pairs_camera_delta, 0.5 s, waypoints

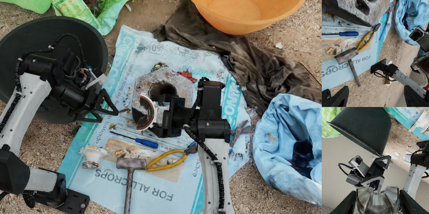R -33 15 869, -87 -13 47, -12 99 5, 65. L -154 24 909, 73 47 49, 65 -26 -71, 81. Camera 1051, 0 -49 -87

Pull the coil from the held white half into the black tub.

R: position x=+0 y=+0 z=+0 rotation rx=+0.0 ry=+0.1 rz=+0.0 grip=-41 | L: position x=+18 y=-39 z=-78 rotation rx=+26.5 ry=+28.0 rz=-13.4 grip=+1
